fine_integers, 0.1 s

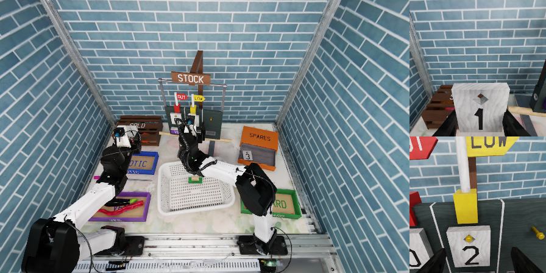R 446 -11 312, 99 -16 3, -16 -99 -2, 75. L 398 273 290, 100 0 0, 0 -100 0, 52. Camera -126 -51 893, 64 -1 -76, -1 -100 1
44638,-1054,31225,21106,-1965,21829,7500,39809,27320,28968,-22130,8,-22209,5152

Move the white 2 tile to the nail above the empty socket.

46268,-552,29507,21344,-1623,21327,7522,39810,27300,28987,-22136,20,-22209,1028
